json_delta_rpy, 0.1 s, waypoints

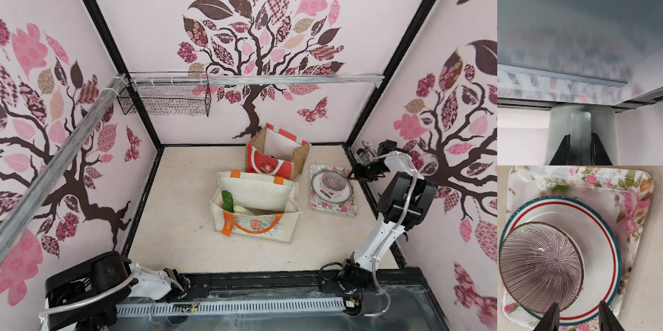R 410 -444 119, 31 24 -92, -3 -96 -26, 34. L -40 542 46, 62 19 -76, -30 95 -1, 14. Camera -131 68 878, 64 -2 -77, -3 -100 1

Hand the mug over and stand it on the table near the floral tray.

{"right": {"position": {"x": -4.5, "y": 15.1, "z": 10.0}, "rotation": {"roll": 0.4, "pitch": 0.7, "yaw": 0.2}}, "left": {"position": {"x": 9.7, "y": -10.3, "z": 20.0}, "rotation": {"roll": 0.2, "pitch": 0.3, "yaw": 0.0}, "grip": 0.00}}
